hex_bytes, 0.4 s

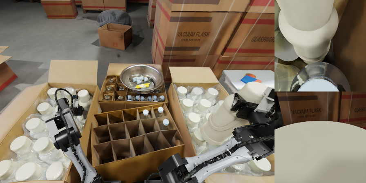R 460 364 327, 28 1 96, 96 2 -28, 87. L -422 783 567, 5 70 71, 100 -4 -2, 40. Camera 1142, 2 71 70, 100 -2 0

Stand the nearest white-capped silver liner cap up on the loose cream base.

8008008008008008007E782D7F17FC80A81B813FFF
